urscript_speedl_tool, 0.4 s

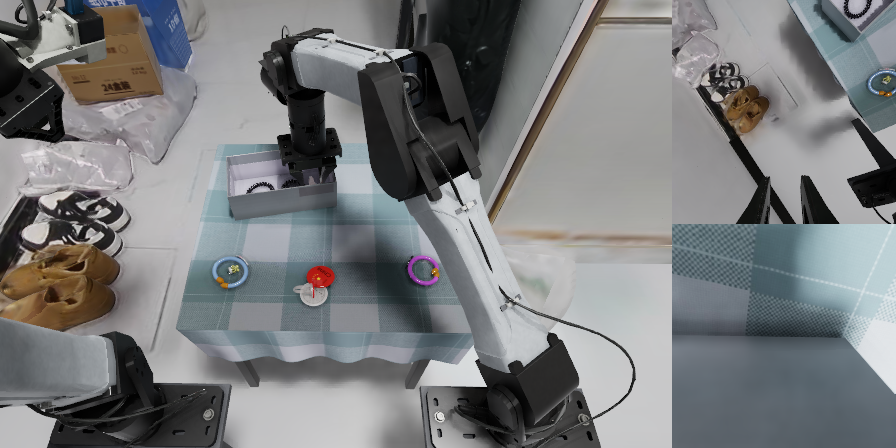R -47 546 509, 1 100 -2, 98 0 21, 34. L -325 292 354, -10 94 32, 80 27 -54, 23. Camera 571, 0 80 60, 100 0 0

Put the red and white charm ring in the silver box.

speedl(in_tool([0.001, 0.000, 0.000, 0.00, 0.00, 0.00]), a=5) # right
rq_move(158) # right
speedl(in_tool([0.000, 0.000, 0.000, 0.00, 0.00, 0.00]), a=5) # left
rq_move(191) # left
